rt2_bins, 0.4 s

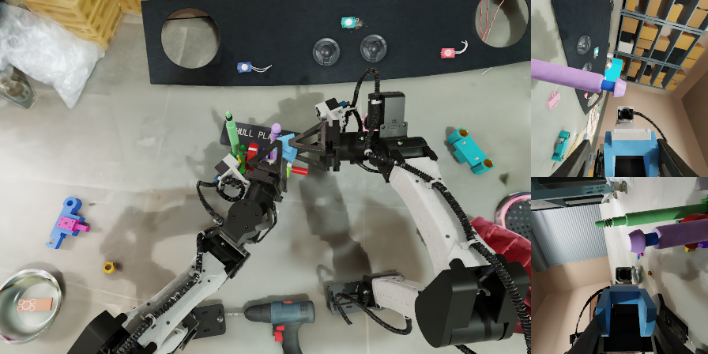R 322 -83 258, 20 95 -22, -15 -19 -97, 43. L 321 -48 245, 86 -52 -4, 15 17 97, 59. Camera 87 17 829, 30 -5 -95, -15 -99 0

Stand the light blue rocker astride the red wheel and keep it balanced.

0 128 128 128 128 128 128 255 128 128 128 128 128 128 92
